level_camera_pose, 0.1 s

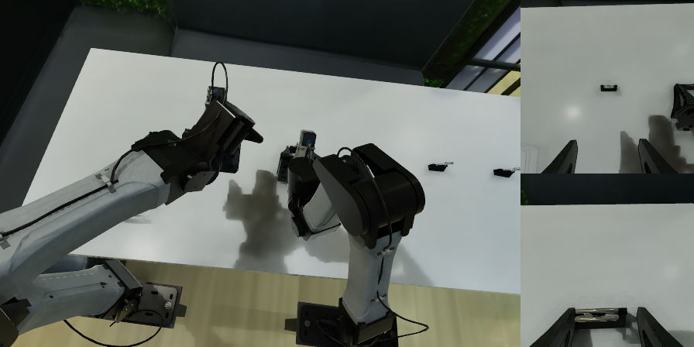R 157 700 405, 9 36 93, 100 0 -10, 57. L -47 550 328, 5 75 66, 100 1 -8, 57. Camera 712, 7 90 43, 100 -8 0
R539675351509536593600500490057 L488638332505575566600501492057

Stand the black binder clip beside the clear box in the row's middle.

R537666346507539592600501492058 L488637332505575566600501492058
